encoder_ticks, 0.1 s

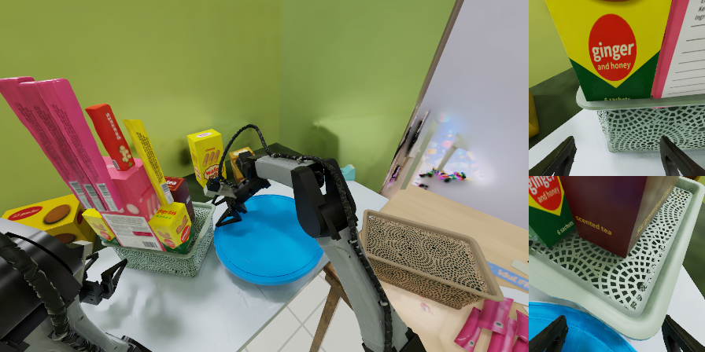R joints 31 139 121 -55 -54 -76, 375 157 103, -27 78 -57, 92 39 10, 83. L joints 74 85 22 8 75 62, 218 407 92, 97 -11 -22, -14 -98 -13, 77. Camera -84 -4 554, 83 1 -55, 0 -100 -1
2404,3634,3424,1425,1437,1181,83,2896,3015,2297,2139,2899,2751,77

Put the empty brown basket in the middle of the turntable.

2358,3576,3384,1388,1429,1194,83,2924,2935,2283,1938,2851,2915,77
